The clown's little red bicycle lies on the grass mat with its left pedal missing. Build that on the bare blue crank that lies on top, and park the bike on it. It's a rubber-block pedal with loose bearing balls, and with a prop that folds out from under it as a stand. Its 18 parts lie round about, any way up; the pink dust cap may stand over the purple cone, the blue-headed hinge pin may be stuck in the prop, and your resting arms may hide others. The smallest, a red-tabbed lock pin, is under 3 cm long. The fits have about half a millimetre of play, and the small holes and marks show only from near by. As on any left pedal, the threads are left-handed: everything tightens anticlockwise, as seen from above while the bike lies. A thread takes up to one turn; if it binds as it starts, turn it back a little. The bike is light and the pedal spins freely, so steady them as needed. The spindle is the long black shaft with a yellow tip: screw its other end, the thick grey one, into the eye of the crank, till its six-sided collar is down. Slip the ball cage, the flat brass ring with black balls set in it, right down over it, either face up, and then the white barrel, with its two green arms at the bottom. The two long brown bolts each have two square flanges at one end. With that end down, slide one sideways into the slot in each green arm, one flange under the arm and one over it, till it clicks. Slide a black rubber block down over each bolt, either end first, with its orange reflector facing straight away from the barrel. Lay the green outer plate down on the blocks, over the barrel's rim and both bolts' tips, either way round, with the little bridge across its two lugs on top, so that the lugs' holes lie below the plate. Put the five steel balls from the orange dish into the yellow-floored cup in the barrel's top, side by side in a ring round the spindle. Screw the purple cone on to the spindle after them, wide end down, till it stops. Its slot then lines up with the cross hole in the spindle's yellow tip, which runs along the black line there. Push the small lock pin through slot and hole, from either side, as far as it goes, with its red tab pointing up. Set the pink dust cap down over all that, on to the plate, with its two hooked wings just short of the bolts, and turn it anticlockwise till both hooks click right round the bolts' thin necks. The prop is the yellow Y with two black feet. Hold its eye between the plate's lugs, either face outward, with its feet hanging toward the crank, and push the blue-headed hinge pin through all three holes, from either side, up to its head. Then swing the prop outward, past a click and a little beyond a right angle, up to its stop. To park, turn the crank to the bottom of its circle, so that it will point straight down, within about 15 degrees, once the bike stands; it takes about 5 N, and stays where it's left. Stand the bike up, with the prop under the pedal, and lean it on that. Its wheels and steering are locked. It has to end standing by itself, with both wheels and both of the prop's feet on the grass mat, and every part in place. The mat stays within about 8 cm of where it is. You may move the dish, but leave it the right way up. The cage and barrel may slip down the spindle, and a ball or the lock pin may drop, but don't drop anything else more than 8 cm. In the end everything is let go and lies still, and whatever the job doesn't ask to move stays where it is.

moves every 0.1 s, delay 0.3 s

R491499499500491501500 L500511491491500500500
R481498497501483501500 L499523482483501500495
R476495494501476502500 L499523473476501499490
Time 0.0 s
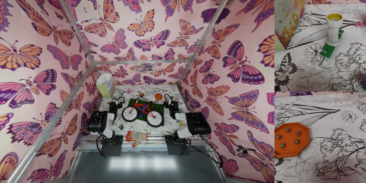C550 R590701376507544590600499493094 L434703377490541591599507507093

R475492491502473502500 L499518469473502499492
R475487490504472503500 L498508467471502499492
R473486488505471503500 L497504465470502499494
R472489486504470503500 L498505462468502499491
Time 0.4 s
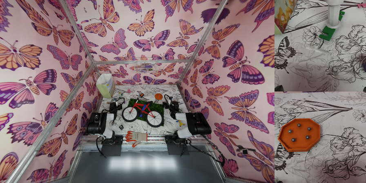C550 R587702376497545589600501503094 L434708373491552585600508506087

R472489485504470503500 L499507459467502499494
R472489485504470503500 L499508458467503499492
R473487486504470503500 L498505458469503499495
R474484487505470503500 L498502459470502499492
